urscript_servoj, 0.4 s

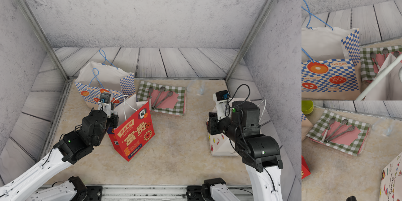R joints 9 56 87 -70 -4 -2, 232 -259 380, 76 19 -62, 22 -97 -2, 0. L joints -46 59 60 -23 -34 -7, 294 140 344, 94 -16 -31, -20 -97 -10, 5. Camera -102 -17 959, 57 -1 -82, 0 -100 1
servoj([0.1562, 0.9772, 1.5185, -1.2212, -0.0634, -0.0348]) # right
rq_move(255) # right
servoj([-0.7983, 1.0330, 1.0459, -0.4079, -0.5848, -0.1239]) # left
rq_move(242) # left

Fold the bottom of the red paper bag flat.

servoj([0.1611, 0.9931, 1.4950, -1.2527, -0.0388, -0.0420]) # right
servoj([-0.7096, 1.2316, 1.1923, -0.3960, -0.1373, -0.2733]) # left
rq_move(255) # left
